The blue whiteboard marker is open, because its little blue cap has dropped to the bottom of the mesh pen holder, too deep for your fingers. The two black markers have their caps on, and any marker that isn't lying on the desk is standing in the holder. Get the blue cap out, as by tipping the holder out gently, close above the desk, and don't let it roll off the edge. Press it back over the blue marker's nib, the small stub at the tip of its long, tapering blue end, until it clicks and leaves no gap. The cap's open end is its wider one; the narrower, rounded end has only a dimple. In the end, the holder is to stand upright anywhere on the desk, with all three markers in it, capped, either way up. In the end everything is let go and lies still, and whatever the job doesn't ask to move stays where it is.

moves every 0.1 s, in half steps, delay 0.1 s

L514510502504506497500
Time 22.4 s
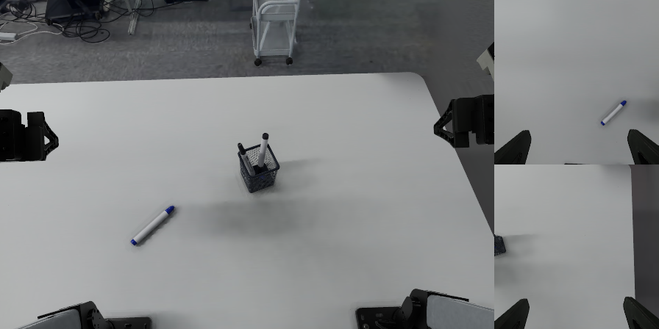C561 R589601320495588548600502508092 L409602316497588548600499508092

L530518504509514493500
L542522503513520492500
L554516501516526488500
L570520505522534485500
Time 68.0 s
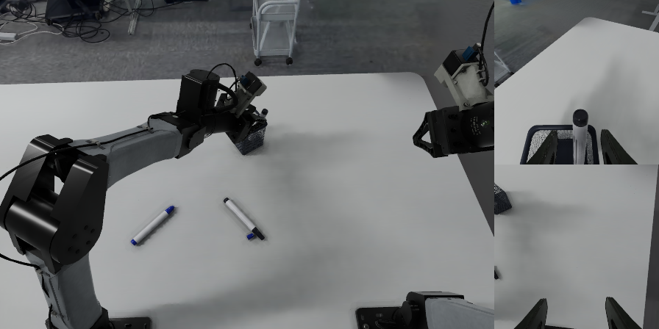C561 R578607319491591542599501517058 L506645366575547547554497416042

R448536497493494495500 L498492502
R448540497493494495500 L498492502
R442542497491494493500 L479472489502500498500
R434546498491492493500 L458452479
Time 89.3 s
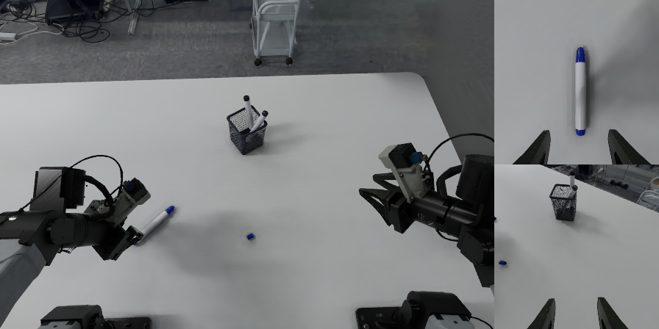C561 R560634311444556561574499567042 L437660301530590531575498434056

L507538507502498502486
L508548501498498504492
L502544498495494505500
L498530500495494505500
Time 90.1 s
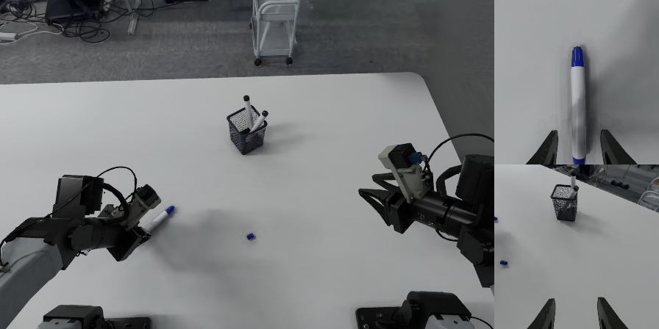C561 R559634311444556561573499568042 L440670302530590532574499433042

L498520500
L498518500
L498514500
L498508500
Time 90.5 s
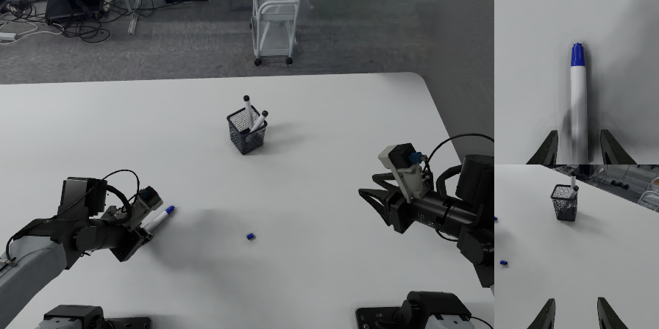C561 R559634311444556561573499568042 L440673303530590532574499432042

L498504500
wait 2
L496502500
L496502500
L496502500
L496502500
L496500501
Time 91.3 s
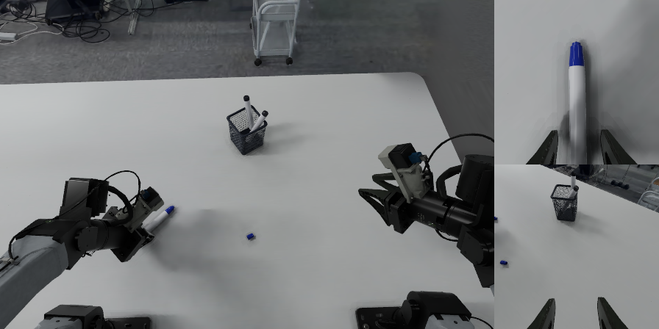C561 R559634311444556561573499568042 L440673302531590531574498432042

hold
hold
hold
L498500502500500500460
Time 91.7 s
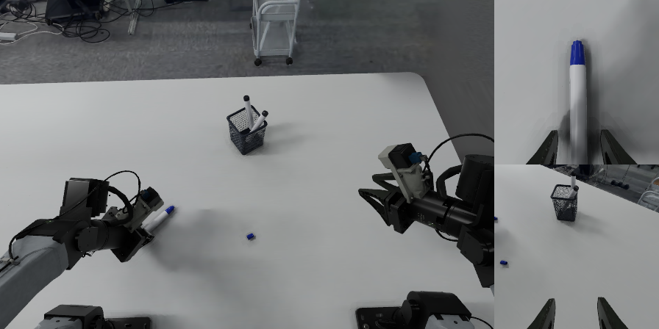C561 R559634311444556561573499568042 L440673302530590531574499433042

L498500502500500500460
L500500502500500500484
L500498502500500500488
L500498502500500500488
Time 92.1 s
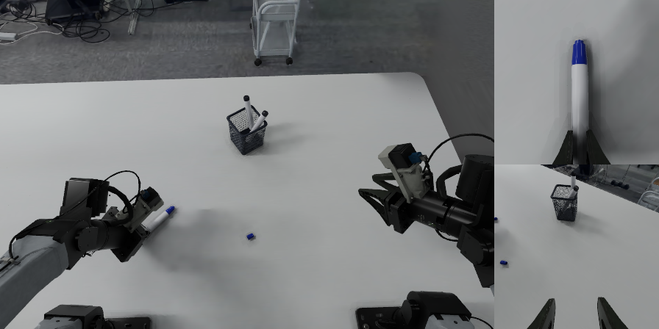C561 R559634311444556561573499568042 L440673302530590531574499433013

L498498500500500500488
R490498501499492496500 L499470506504500500490
R478498499497484490500 L499440512506500499490
R470492500500480484500 L499410522512500500490
R481482510506486487500 L501414536518500498490
R480480512508484485500 L501410536516500500490
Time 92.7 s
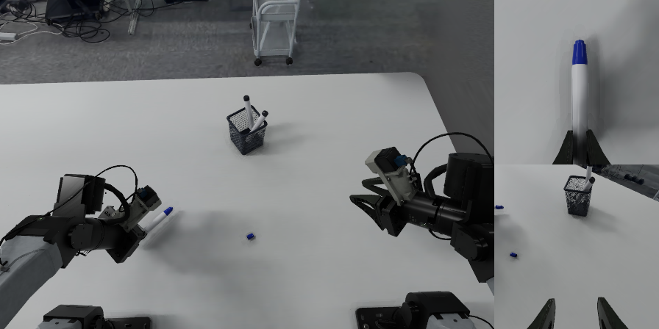C561 R555636309440560553566501575042 L440667301530591530574498433013

R475486509506480483500 L501408526508498501490
R471488508506478481500 L500406528510498501490
R471492508506476481500 L504400535512498501490
R469494508506476481500 L508400531510498501490
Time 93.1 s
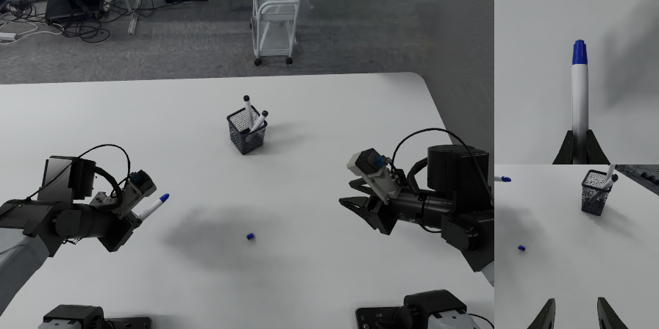C561 R550637308438564545557498582042 L440657304529590531574499433013

R468492510508476481500 L510400533508498501490
R467494508508476481500 L510402533508498499490
R467494508508474481500 L510402532506498499490
R467494510506476483500 L510404530506498499490
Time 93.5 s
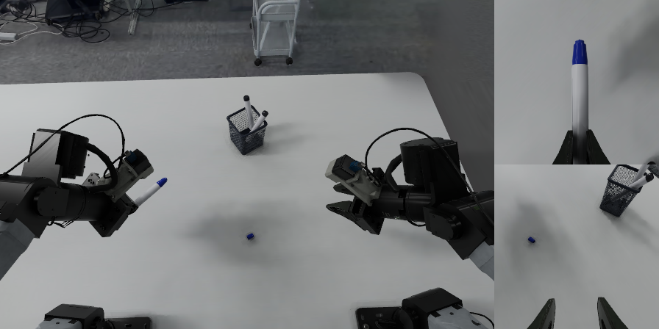C561 R543640307437571533542495591042 L442642307529590532574500433013

R460496511506470481500 L507432523508500499490
R453500508507466479500 L502460516506498499490
R447502507507462477500 L502490500500500500490
R445504507507460477500 L507502495498502498490
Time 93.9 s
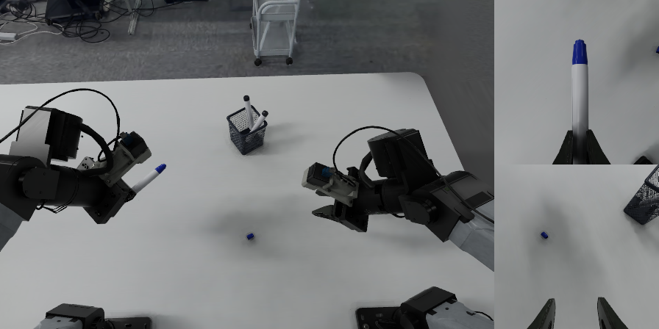C561 R535643305440577519523494597042 L443635310529590533575500433013

R444504509507460477500 L505500495
R442506509509458477500 L505500495
R442508509509458477500 L502500496
R440508509509458477500 L502498496
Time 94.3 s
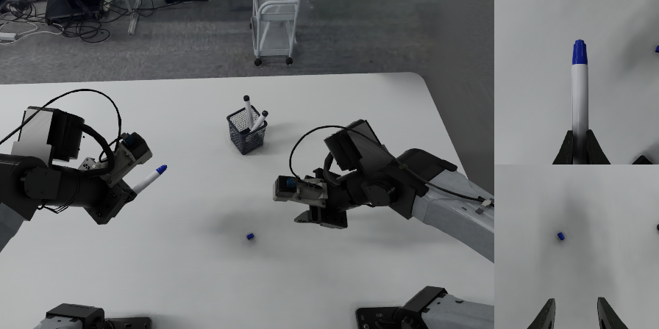C561 R526646304446584505502495600042 L443635309529590532574500433013

R440510509507458479500 L502498496
R440510509507456479500 L502498496
R440514509507456479500 L502498496
R438518508506456481500 L502498496
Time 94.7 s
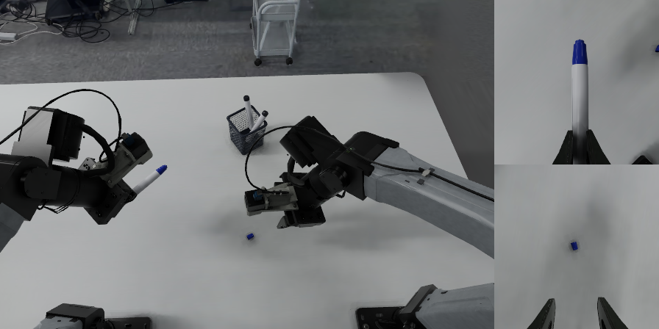C561 R515650302459591490475500597042 L443635309529590532574500433013

R455534508508466485500 L502498496
R471544508507478491500 L502498496
R489538509505488493500 L502498498
R491536509505492495500
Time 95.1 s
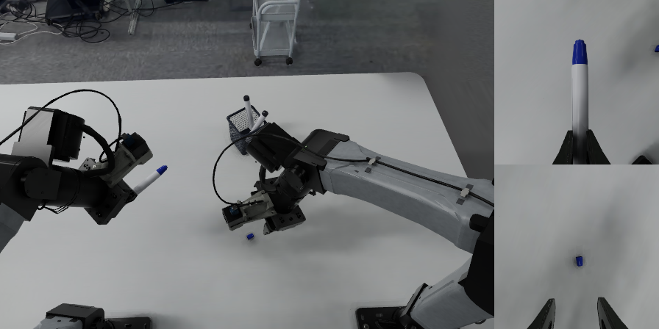C561 R509656300468593483458502591042 L443635309529590532574499433013

R493538505503494494500
R496540501501496494500
R500540500501496492500
R502536502501496494500
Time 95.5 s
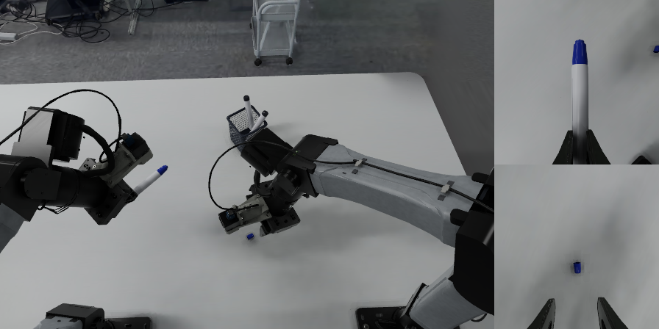C561 R507660300469594483456502590042 L443635309530590532574499433013

R502532502501496494500
R502524502501498494500
R501518504
R499510506502500498500
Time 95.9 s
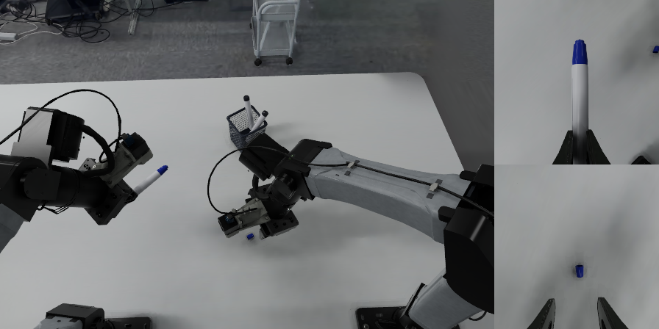C561 R507662300471594482455503589042 L444635309530590532574499433013

R497504506504500500500
R495498505504500502500
R498498504
R497498506
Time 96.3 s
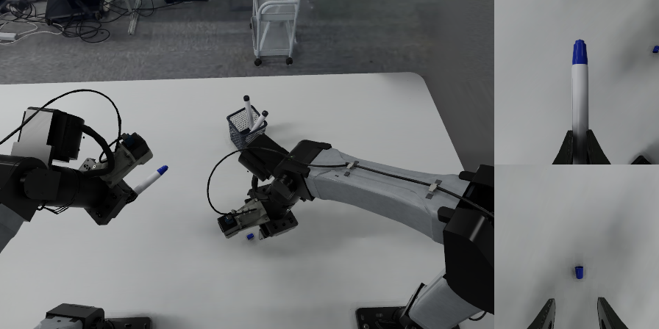C561 R506662300470594482455502589042 L444635309530590532574499433014

R497498506
R497498506
R497498506
R497498506
R500498504
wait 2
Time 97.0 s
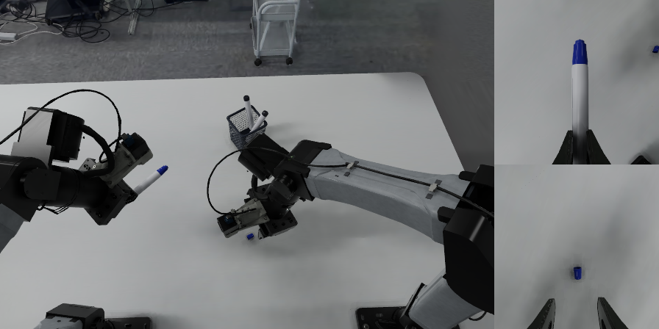C561 R506662300470594483455502589042 L444635309530590532574499433014

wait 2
R496522501500496498500
R492540499500494498500
R495554495499492496500
R501562490495490491500
R503556490493494491500
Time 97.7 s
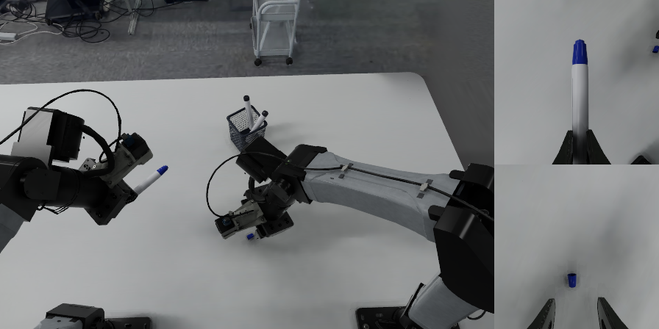C561 R504666301468594484453499588042 L444635309530590532574499433014

R501546494495496493500
R501540494497500496500
R501538494497500496500
R503536492495500493500
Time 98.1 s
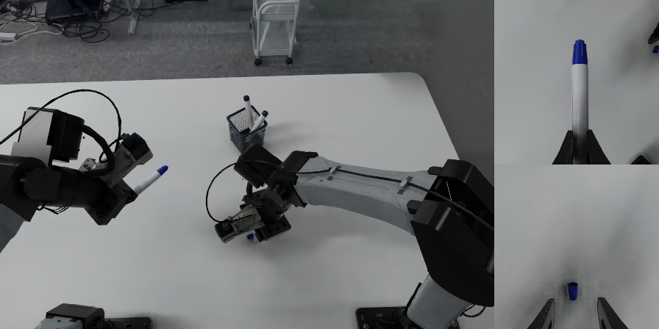C561 R504671300469594483451500587042 L444635309530590532574499433014

R503532492495500493500
R503526494495502493500
R505520495497502494500
R502512496499500496500
